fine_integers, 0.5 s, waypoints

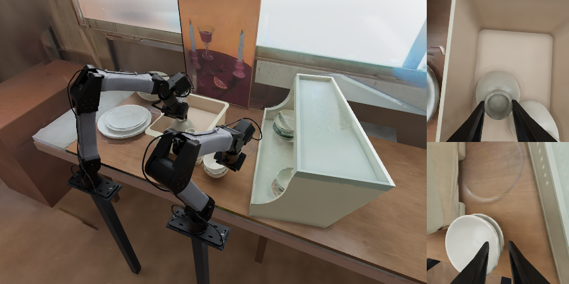R 252 -237 89, 40 21 -89, 0 -97 -23, 34. L 391 48 128, 45 1 -89, 4 -100 1, 46. Camera -409 -481 850, 67 31 -68, 41 -91 -1
25218,-23687,8866,-28485,698,-6005,3396,39107,4750,12784,-30549,-674,-7265,4574

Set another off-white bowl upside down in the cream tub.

25293,-23664,8894,-28474,711,-6045,3418,38393,5179,12575,-30515,-694,-6870,15
